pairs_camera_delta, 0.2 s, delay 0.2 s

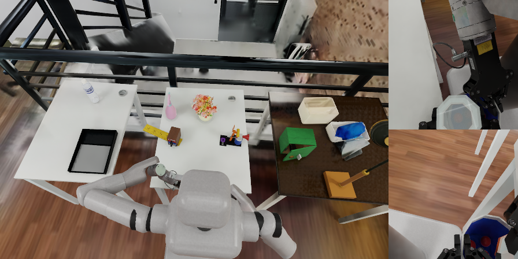R -20 433 1240, -77 36 53, -15 -90 40, 5. L -19 341 1226, 68 53 51, -28 83 -49, 54. Camera 1279, 0 -52 -85

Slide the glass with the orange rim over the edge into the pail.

R: position x=+0 y=-2 z=+1 rotation rx=+0.3 ry=+0.1 rz=+0.3 grip=-5 | L: position x=-1 y=+6 z=-4 rotation rx=-0.4 ry=+0.1 rz=+0.2 grip=-15
